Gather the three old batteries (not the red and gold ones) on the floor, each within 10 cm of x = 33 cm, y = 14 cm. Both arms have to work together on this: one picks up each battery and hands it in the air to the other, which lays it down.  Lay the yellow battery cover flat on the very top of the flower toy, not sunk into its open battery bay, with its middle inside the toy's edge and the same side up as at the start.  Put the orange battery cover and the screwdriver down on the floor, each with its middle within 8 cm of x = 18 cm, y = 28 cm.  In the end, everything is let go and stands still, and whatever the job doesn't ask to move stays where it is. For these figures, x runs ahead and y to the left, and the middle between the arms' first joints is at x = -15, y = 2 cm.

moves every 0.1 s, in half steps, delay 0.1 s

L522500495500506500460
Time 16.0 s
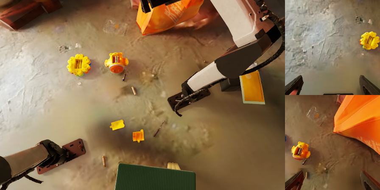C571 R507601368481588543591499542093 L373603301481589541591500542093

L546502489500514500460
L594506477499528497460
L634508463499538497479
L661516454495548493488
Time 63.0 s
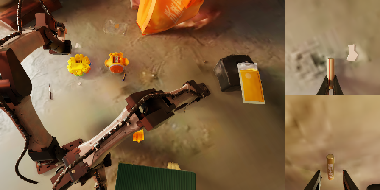C571 R458674240500600502403500476037 L398674372498593536600501502009

R503506499 L500506496
L500506496
L500506496
L500506496
L500506496
L500506496
L501506494
R500502500500500500462 L501506494498502499522
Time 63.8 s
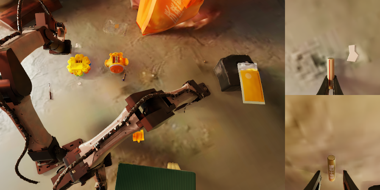C571 R458674240500600502403500476037 L398674372498593536600501502009

R501502498500500500462 L501506494498502499522
R502502501501500498482 L501506494498502499518
R502502501501500498491 L504506493
R502502501500500500491 L504506493
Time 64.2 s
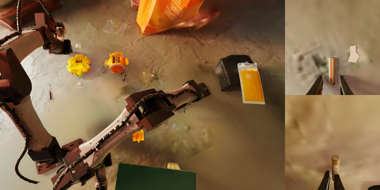C571 R458675240500600502403500476010 L397674373498593536600501502029

R502502501501500498491 L504506491
R498480508500502500491 L508484488
R497458514 L512462484496504498500
R496424554500510513491 L539426457494510486500
R496390591501518525491 L563388430493518474500
R495370633499530544491 L593362405491526460500
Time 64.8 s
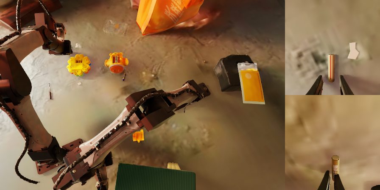C571 R460674243502600503403502476010 L399673370500595532600499501029

R477354651496538563491 L615350391496532449500
R473370660498544572491 L633366378494536439500
R469392659501546576491 L642390364489540435500
R472414662506552574491 L650408362489542432500
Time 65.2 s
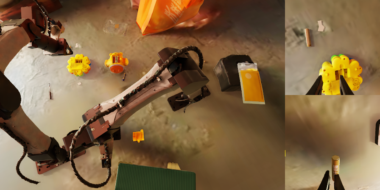C571 R464657267482598505402482493010 L410656356523593528597478492029

R474422668506556574491 L656412358489542430500
R475422670508562575491 L659412361493544432500
R479420672508564575491 L657410365495542433500
R480426659511562568491 L647418380498542441500
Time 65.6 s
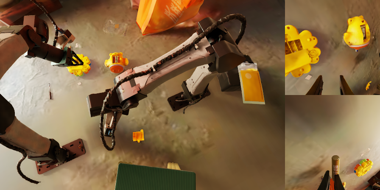C571 R467652292459590516411457516010 L430649337553584514584450479030

R483432650510558561491 L636426390499540448500
R484442624509550549491 L615440414501538462500
R491452605508542539491 L598452427502534472500
R492460572507530532491 L573460451505526480500
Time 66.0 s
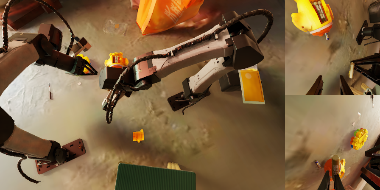C571 R468648313449579533429439535010 L449644324569572499568435468030

R493468546506520525491 L553468464505520485500
R491466527505514522491 L532468476506512487500
R488464521503512521491 L522468482506508487500
R486460520503510521491 L517470484506506487500
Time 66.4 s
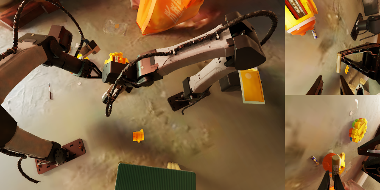C571 R468649318448577537433436538010 L455643321570571493564433463030

R489460519504510520491 L516470486506506487500
R489462519502510519491 L515470483505506489500
R489462519503510517491 L515470483505506489500
R489462519503510517491 L515470483505506489500
R489462519503510517491 L514470485505506489500
R489462519503510517491 L514470485505506489500
R489462519503510517491 L514470485505506489500
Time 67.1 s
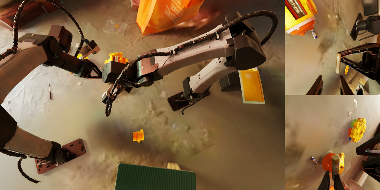C571 R468648319447576538434435539010 L455643320571570493564432463030

R489464514503508517491 L516470486505506489500
R488472510502506514491 L516470486505506489500
R491482505502502510491 L514472485505506489500
R494490504 L511474486504506491500
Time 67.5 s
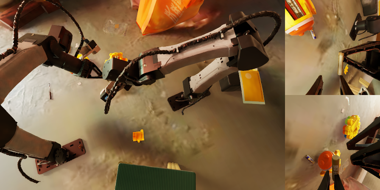C571 R467645320445573540439432540010 L456643320571570493563432463030

R495492502 L511474486506506492500
R497494501 L511474486504504491500
R497494501 L511474486504504493500
R497494501 L511474486504504493500
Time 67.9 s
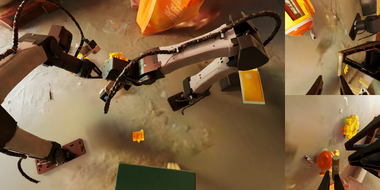C571 R467645320444572541440431540010 L456643320572569493562432462030

R497494501 L511476486504504493500
R497494501 L511476486504504493500
R497494501 L511474486504504493500
R497494501 L511476486504504493500
L511476486504504493500
L511474486504504493500
L511474486504504493500
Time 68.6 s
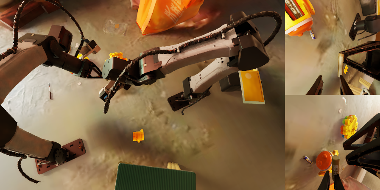C571 R467644321443572541441430540010 L456643320572569493562432462030

L511476487504504493500
L520480483504504493500
L528484478504504493500
L536490475504504493500
L537492478505502494500
L533490487506500492500
L529490490506500492500
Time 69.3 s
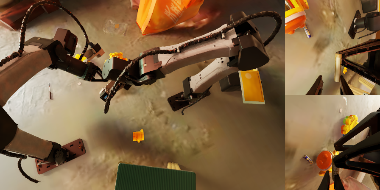C571 R467644321443572541441430540010 L460645317572569491561431462030

L523488493505500494500
L520484496505500494500
L515480496505500494500
L512480493505500494500
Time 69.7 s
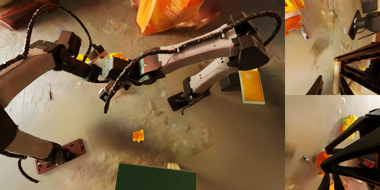C571 R467644321443571541441430540010 L462646317572569491561431461030

L511482492505500494500
L509482491504500495500
L509478491505502494500
L509476491505502494500
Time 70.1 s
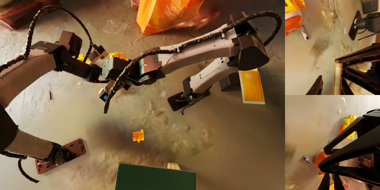C571 R467644321443571541441430540010 L462647317572569492561431462030

L509476491505502494500
L509476491505502494500
L509476491505502494500
L509476491505502494500
L508478493504502495500
L507484495
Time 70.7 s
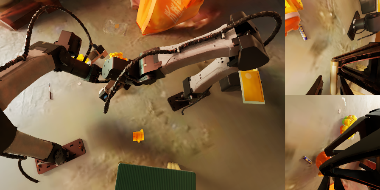C571 R467644321443571541441430540010 L463645317573568493560431460030

L504494497
hold
hold
L503498499499500497471
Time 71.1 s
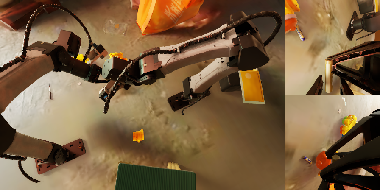C571 R467644321443571541441430540010 L463644317573568493560431459030

L503498499499500497471
L503498499498500499488
L504496497497500496493
L504496497497500496493
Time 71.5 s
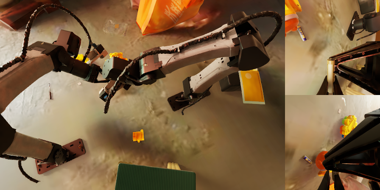C571 R467644321443571541441430540010 L463644317573568493560431459008

L504496497497500496493
L504496497
L504496497
L504496497
L504496497
L504496497
L504496497
L504496497
L504496497
L504496497
L504496497
L504496497
L504496497
L504496500
L504496500
R500502500500500500529 L504496500
R500502500500500500529 L503496499
R500502500500502500523 L502500501
L493510505505500507493
L488514507508500511493
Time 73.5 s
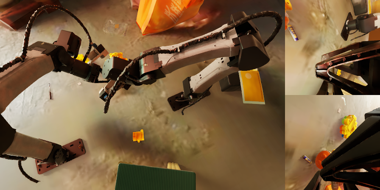C571 R467644321443571541441430540037 L465642315577563491556426463008

R499504497 L487516509509500513493
R515492496493504501500 L465516503510496516493
R532480493488510503500 L445516498512490517493
R541480493470536507500 L401520516522480528493
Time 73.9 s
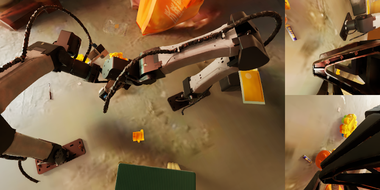C571 R468644321444572542442430542037 L464642314578562491555425464008

R546480493453562515500 L362524542530472539493
R538494494442584518500 L338534572536472553493
R538514496436598518500 L329548586537474565493
R533530496438608517500 L329558595534482572493
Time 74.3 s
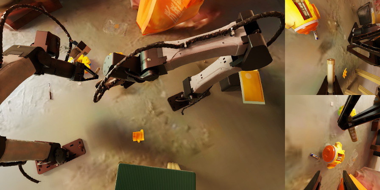C571 R471639321450575542464437569037 L448641320573567509566433466008

R529538496440614518500 L328556607532486576493
R526538497446618520500 L327560618529490578493
R526534497451620523500 L324566619523492580493
R523534498459624525500 L324570619521494579493
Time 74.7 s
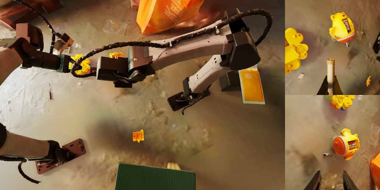C571 R471644322466583543514459590037 L428645334555580524582454467008

R521536499464626525500 L321570620517496579493
R520540501470628525500 L325574617515496574493
R519542502477628524500 L329578614512496571493
R520544505483628525500 L345582598508496562493
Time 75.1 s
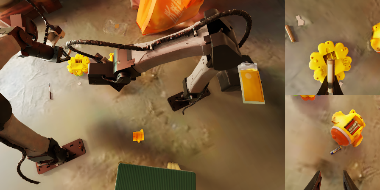C571 R471650323484588544573481565037 L407656353532590531592479468008

R519546507488628525500 L359584585506494552493
R518550509496618522500 L385580562504494542493
R519550511499610520500 L402576546502494537493
R518556518503586512500 L423560531502496532493
